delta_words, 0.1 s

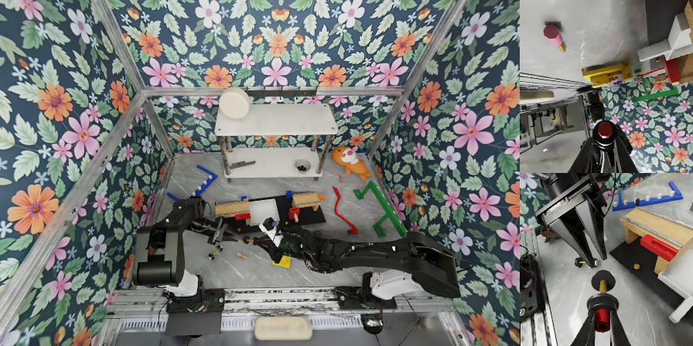R 5 756 288, -82 47 33, 47 22 85, 14. L -92 785 318, 85 52 -11, 26 -23 94, 21. Camera 908, 0 78 63, 100 0 0

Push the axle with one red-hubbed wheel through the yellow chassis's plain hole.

R close 14 L right 5 down 2 away 3 ccw 1 tipright 1 open 1
